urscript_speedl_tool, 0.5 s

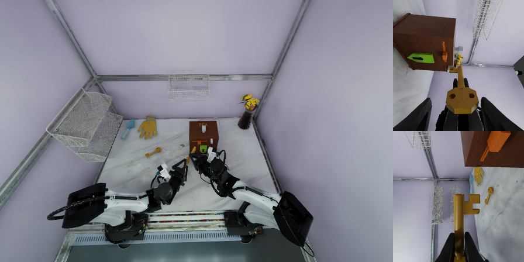R -24 677 373, -71 14 69, 13 99 -7, 11. L -57 685 329, 42 2 91, -6 -100 5, 64. Camera 904, 0 78 63, 100 0 0

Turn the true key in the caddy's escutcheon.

speedl(in_tool([-0.003, -0.002, 0.000, 0.01, -0.01, 0.00]), a=5) # right
rq_move(242) # right
speedl(in_tool([0.000, -0.001, 0.016, 0.00, 0.00, 0.00]), a=5) # left
rq_move(83) # left
